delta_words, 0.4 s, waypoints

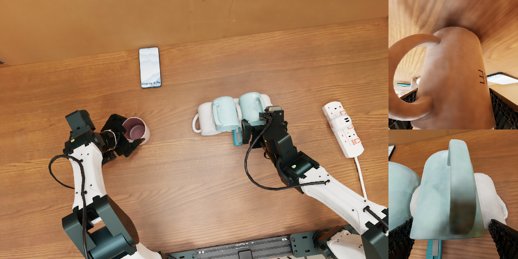R 202 854 202, -19 67 72, 98 13 14, 90. L -197 879 179, 50 77 41, -63 0 77, 80. Camera 957, 0 98 20, 100 0 0

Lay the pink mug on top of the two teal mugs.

R right 1 up 10 near 17 tipaway 0 open 1 L right 35 up 58 away 14 tipaway 7 cw 12 tipleft 12 close 42
